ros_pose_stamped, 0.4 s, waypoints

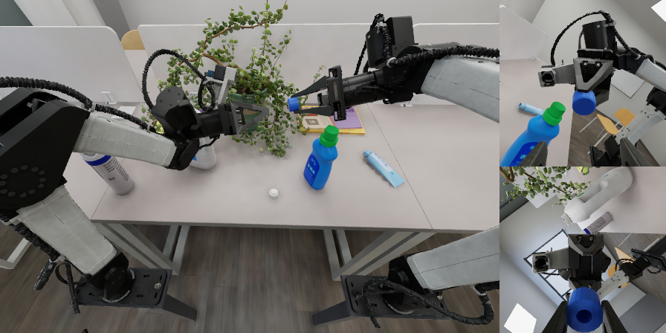R 312 -88 291, 11 93 -34, -59 -22 -78, 30. L 304 -12 273, 10 -98 18, -80 3 60, 63. Camera -86 2 548, 64 3 -77, 3 -100 -1
right_pose: {position: {x: 0.3116, y: -0.0878, z: 0.2907}, orientation: {x: -0.768, y: 0.283, z: 0.136, w: 0.559}}
right_gripper: {position: 0.0297}
left_pose: {position: {x: 0.3035, y: -0.0115, z: 0.2726}, orientation: {x: 0.587, y: -0.251, z: 0.374, w: 0.673}}
left_gripper: {position: 0.0627}

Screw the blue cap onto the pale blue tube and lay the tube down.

right_pose: {position: {x: 0.3117, y: -0.0876, z: 0.2911}, orientation: {x: -0.768, y: 0.284, z: 0.135, w: 0.558}}
right_gripper: {position: 0.0226}
left_pose: {position: {x: 0.3093, y: -0.0307, z: 0.2761}, orientation: {x: 0.589, y: -0.247, z: 0.377, w: 0.671}}
left_gripper: {position: 0.0624}
